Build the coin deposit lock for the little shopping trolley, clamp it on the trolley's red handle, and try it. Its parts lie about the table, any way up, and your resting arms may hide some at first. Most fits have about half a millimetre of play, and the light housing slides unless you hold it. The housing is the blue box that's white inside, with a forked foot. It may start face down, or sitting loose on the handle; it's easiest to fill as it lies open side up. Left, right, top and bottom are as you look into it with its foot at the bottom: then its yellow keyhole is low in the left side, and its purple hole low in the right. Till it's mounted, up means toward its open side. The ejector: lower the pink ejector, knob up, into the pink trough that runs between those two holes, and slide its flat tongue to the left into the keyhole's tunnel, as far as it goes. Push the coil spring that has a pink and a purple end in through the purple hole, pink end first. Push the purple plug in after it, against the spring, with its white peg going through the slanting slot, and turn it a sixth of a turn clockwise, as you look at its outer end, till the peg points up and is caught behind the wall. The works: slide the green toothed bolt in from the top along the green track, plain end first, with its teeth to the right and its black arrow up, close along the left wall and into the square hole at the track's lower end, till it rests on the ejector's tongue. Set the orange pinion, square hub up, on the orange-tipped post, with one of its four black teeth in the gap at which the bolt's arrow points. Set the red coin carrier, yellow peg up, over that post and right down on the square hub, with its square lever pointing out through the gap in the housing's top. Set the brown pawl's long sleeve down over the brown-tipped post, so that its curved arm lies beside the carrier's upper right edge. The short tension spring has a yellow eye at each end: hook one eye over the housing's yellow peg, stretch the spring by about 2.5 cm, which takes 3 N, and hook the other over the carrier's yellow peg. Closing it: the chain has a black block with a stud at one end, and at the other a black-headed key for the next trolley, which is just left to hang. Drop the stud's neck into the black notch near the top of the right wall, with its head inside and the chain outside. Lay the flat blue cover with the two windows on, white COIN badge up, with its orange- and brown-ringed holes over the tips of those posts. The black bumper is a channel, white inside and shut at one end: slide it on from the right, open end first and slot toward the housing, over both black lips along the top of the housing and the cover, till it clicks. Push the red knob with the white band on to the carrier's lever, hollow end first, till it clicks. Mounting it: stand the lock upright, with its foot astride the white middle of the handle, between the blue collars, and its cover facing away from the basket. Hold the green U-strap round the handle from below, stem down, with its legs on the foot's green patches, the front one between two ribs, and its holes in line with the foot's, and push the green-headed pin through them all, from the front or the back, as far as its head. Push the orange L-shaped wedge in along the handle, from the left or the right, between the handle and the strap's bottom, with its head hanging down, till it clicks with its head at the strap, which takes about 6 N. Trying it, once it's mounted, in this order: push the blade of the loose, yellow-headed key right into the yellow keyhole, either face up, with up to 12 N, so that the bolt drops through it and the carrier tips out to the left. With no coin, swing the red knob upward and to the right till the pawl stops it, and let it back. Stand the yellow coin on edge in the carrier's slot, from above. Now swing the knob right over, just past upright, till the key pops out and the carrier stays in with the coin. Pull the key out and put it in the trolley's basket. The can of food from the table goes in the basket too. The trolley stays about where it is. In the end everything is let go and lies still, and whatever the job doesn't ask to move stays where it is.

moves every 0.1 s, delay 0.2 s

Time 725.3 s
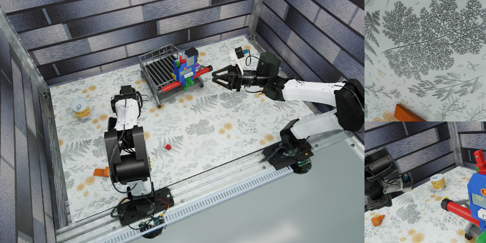C554 R526670423400500506505536593038 L432714381457590499590543509000

R502469493472503506500 L497503460479512477500
R502470494472503506500 L500501462481511475500
R502470494472503506500 L503499465483510473500
R502472495476502506500 L507506472487509477500
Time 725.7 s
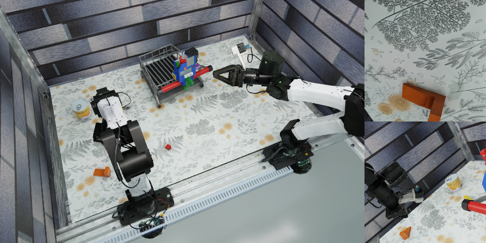C554 R526664420400498508505560580038 L426714371475596486597525498000

R501474496480502506500 L511512477490508482500
R501478498484502506500 L514515481493507486500
R501479498488502505500 L514514483494505489500
R502479499492502505500 L513513484494503491500
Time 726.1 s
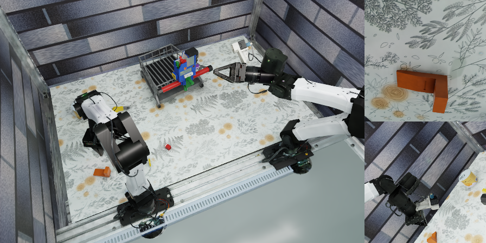C554 R525660419401498510504577564038 L424716367490597480599508491000

R501476498493502506500 L511509488495503494500
R500475498492501506500 L511506490496502495500
R499475498491501506500 L510504490496501496500
R498474499491501506500 L510503490496501497500
